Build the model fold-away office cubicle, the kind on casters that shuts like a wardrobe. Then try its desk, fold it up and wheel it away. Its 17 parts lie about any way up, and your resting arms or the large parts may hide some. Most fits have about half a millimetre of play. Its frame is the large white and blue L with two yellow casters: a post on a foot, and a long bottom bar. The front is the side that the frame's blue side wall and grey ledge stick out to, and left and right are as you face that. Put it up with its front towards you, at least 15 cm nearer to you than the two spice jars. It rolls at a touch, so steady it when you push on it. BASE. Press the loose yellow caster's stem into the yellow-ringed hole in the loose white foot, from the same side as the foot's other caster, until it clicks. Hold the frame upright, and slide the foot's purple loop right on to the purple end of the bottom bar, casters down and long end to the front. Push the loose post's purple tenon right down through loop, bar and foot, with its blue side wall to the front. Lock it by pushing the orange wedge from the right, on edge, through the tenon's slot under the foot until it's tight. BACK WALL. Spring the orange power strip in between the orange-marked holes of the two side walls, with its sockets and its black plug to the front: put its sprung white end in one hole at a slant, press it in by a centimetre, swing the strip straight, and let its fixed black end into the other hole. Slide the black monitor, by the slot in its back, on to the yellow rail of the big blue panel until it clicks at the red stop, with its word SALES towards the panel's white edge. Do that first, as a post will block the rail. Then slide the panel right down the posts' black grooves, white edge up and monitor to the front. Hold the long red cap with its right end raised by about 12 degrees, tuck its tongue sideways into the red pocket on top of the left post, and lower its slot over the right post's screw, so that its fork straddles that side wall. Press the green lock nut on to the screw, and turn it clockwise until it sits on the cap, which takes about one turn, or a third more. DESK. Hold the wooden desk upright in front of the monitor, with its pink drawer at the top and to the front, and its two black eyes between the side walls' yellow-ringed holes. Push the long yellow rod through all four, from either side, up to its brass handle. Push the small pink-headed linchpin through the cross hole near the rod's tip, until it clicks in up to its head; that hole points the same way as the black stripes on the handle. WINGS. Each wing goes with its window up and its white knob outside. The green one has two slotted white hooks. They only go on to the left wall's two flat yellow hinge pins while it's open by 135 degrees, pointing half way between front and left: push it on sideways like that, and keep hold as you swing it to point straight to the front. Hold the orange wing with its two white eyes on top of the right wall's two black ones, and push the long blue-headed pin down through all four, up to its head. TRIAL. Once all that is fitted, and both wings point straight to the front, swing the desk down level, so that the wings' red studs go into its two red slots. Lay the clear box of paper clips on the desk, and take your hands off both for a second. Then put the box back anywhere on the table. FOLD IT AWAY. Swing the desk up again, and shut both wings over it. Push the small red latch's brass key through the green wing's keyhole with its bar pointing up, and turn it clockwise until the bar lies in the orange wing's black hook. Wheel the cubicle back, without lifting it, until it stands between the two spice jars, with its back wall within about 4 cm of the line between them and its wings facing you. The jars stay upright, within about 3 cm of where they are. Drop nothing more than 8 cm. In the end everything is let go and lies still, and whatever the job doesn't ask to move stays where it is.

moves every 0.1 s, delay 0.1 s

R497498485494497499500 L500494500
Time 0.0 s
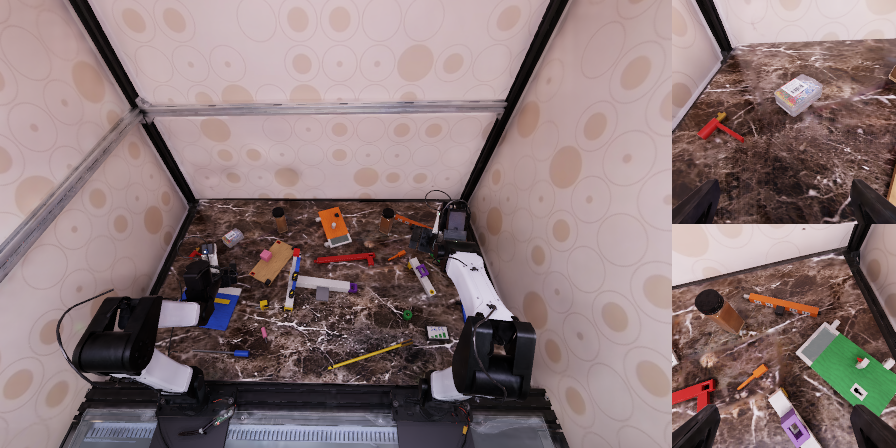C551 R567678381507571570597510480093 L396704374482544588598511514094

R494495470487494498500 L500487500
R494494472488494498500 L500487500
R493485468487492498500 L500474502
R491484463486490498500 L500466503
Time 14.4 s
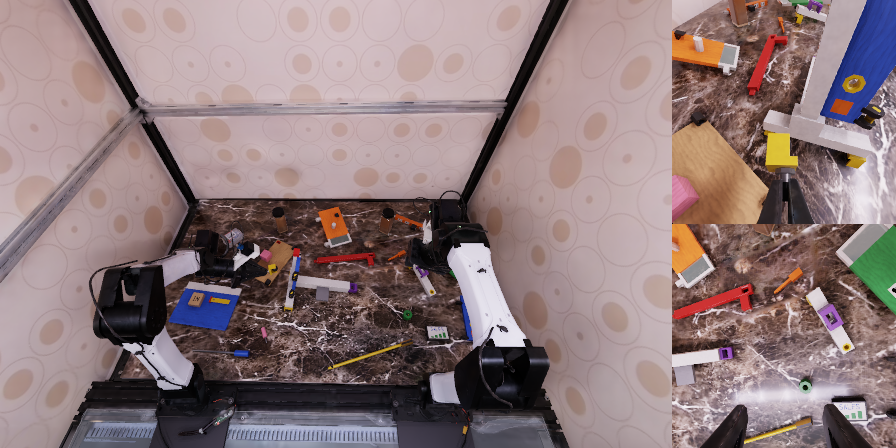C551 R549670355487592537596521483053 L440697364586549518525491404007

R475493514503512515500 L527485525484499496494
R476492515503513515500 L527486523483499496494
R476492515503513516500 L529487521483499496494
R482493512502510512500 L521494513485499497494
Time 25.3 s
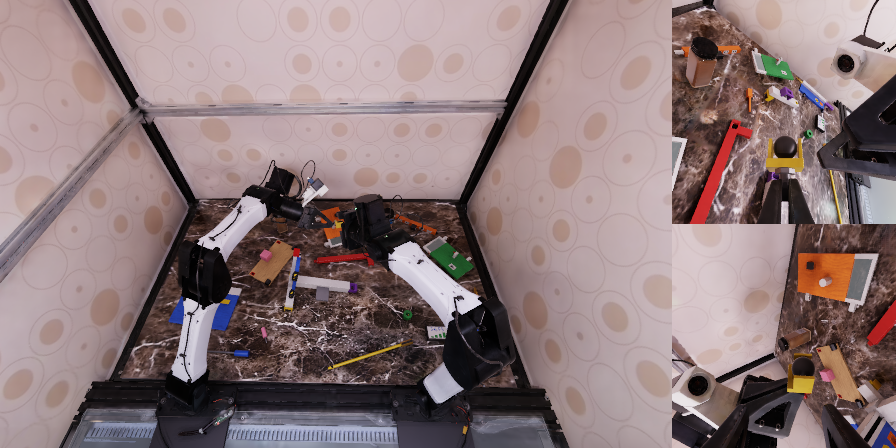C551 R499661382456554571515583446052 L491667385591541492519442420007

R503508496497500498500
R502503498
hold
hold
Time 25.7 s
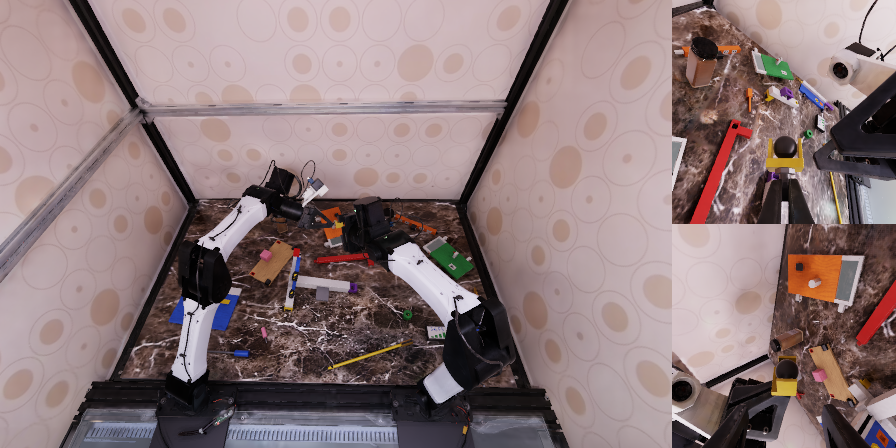C551 R499663381456557569516581443052 L491667385591541492519442420007

hold
hold
R497504504499504505500
R494508507498507509500
R494508507498507510500
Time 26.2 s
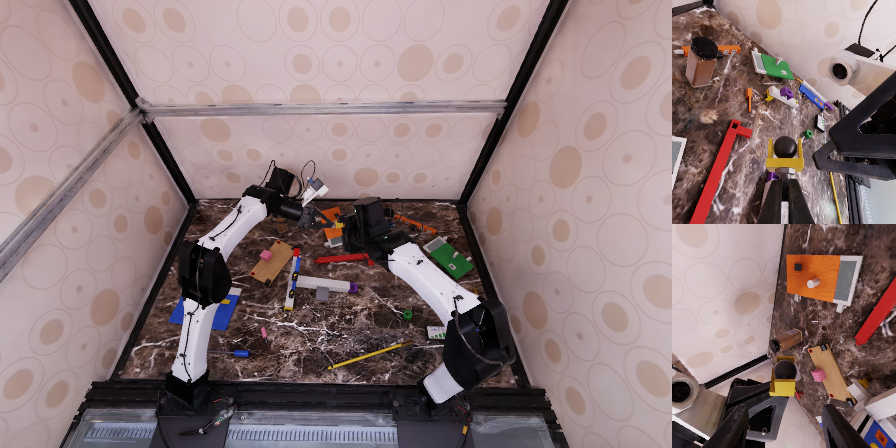C551 R499664381456557569514580442052 L491667385591541492519442420007

R492508511499506508500
R491507513500504506500
R491509514500503504500
R492509513500503503500
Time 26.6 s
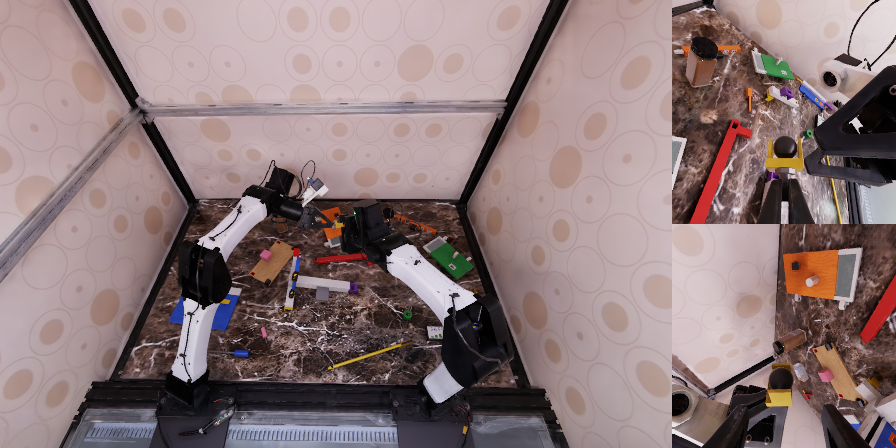C551 R498666383456556570507580441052 L491667385591541492519442420007

R491507512500502502500
R491505512501502502500
R491504513501502502500
R492500512502502502500
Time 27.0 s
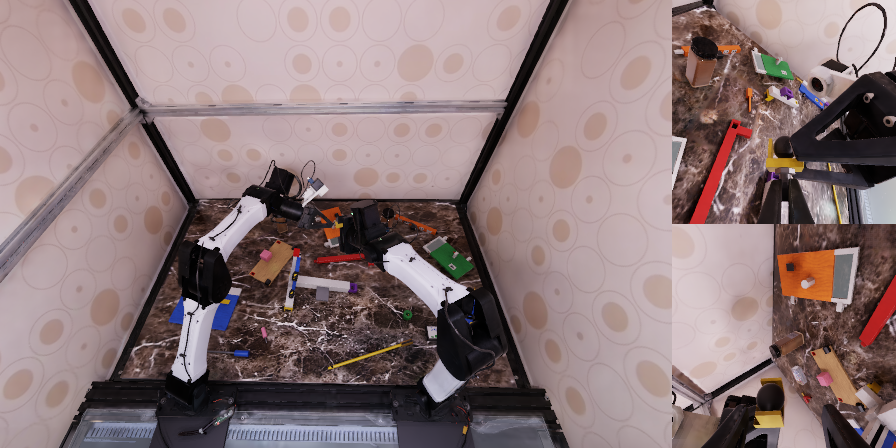C551 R497670384456557569507579439052 L491667385591541492519442420007

R493496511502502503500
R494493509502502503500
R494493509502502503500
R494493509502502502500
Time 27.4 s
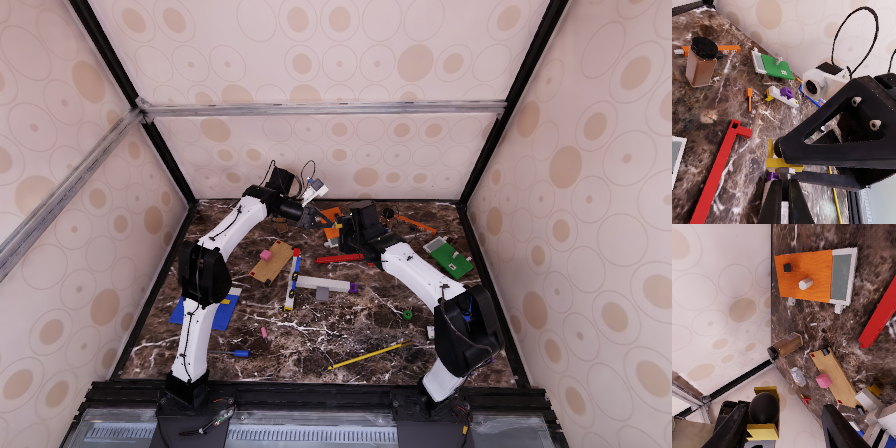C551 R497671385456557569507579439052 L491667385591541492519442421007

R494493509502502502500
R495495507502501502500
R496497503
R497499501
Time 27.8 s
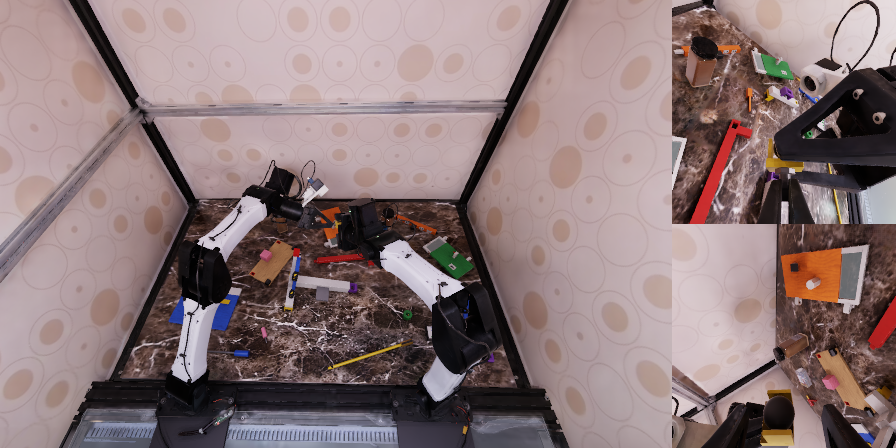C551 R496669387456555571505580440052 L491667385591541492519442421007

R498500500
hold
hold
R500500500500500500460
